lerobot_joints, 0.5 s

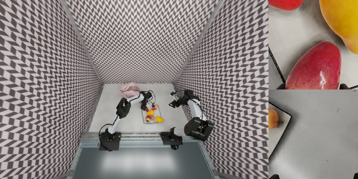R joints -22 80 67 -62 -24 -54, 293 -347 170, 38 30 -87, 57 -82 -3, 80. L joints -48 133 112 -65 7 57, 295 -61 50, -6 -16 -99, -96 27 1, 58. Camera -107 66 900, 63 0 -78, 0 -100 0
{"right_j1.pos": -22.1, "right_j2.pos": 80.1, "right_j3.pos": 67.3, "right_j4.pos": -61.9, "right_j5.pos": -24.4, "right_j6.pos": -53.9, "right_grip.pos": 87, "left_j1.pos": -48.1, "left_j2.pos": 132.7, "left_j3.pos": 112.3, "left_j4.pos": -65.0, "left_j5.pos": 7.3, "left_j6.pos": 56.8, "left_grip.pos": 63}

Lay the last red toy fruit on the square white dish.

{"right_j1.pos": -22.1, "right_j2.pos": 80.1, "right_j3.pos": 67.3, "right_j4.pos": -61.9, "right_j5.pos": -24.3, "right_j6.pos": -53.9, "right_grip.pos": 87, "left_j1.pos": -47.5, "left_j2.pos": 125.8, "left_j3.pos": 117.5, "left_j4.pos": -74.4, "left_j5.pos": 8.7, "left_j6.pos": 55.2, "left_grip.pos": 63}
